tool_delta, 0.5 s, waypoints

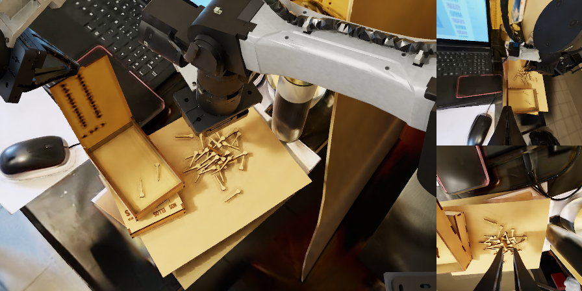R -6 643 342, -6 100 7, 85 2 52, 17. L -184 515 352, 65 70 30, 61 -25 -75, 3. Camera 748, 0 90 43, 100 0 0

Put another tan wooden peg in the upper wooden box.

R501505513498497500499 L500500500500500500497
